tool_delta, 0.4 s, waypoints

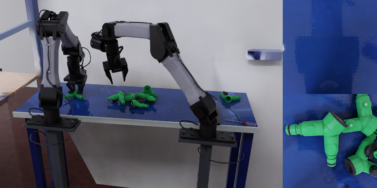R -108 473 1283, 10 96 25, 97 -15 21, 53. L -324 591 1411, 3 100 5, 98 -2 -18, 34. Camera 610, 0 39 92, 100 0 0

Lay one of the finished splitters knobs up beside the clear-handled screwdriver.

R500500500500500500501 L510497496502504499466
